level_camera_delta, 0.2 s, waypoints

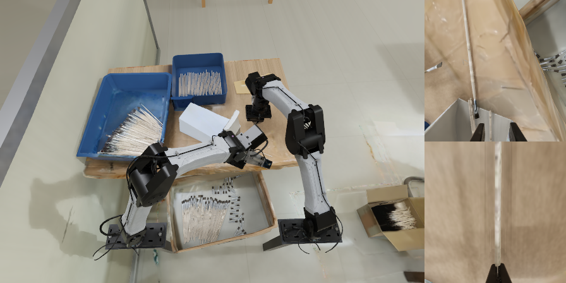R 176 833 557, 0 100 0, 100 0 -2, 3. L 101 789 384, 20 90 39, -40 44 -81, 24. Camera 861, -2 87 49, 100 2 0

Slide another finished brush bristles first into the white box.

R535489514499560500497 L473460450505497496505
